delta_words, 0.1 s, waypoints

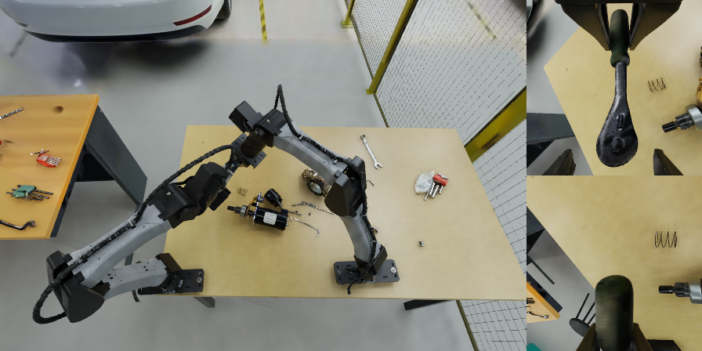R -74 760 511, -43 90 11, 72 41 -56, 24. L -134 730 416, 11 70 71, 72 44 -54, 58. Camera 957, 1 86 52, 100 -1 0

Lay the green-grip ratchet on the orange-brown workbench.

R tipaway 0 close 24 L right 6 down 18 away 15 cw 1 tipright 1 close 5
